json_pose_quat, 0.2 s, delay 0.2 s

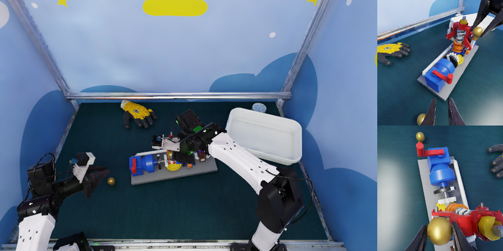R 306 -2 189, 19 55 -81, 98 -6 19, 30. L 235 235 196, 66 -65 -38, -71 -71 0, 16. Camera -125 -58 883, 64 -1 -77, -1 -100 0
{"right": {"position": [0.306, -0.002, 0.189], "rotation": [0.132, -0.673, -0.674, -0.275], "gripper": 0.030}, "left": {"position": [0.235, 0.235, 0.196], "rotation": [0.213, 0.767, -0.317, 0.516], "gripper": 0.016}}

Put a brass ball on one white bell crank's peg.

{"right": {"position": [0.304, -0.005, 0.183], "rotation": [0.135, -0.644, -0.705, -0.265], "gripper": 0.000}, "left": {"position": [0.235, 0.236, 0.196], "gripper": 0.015}}
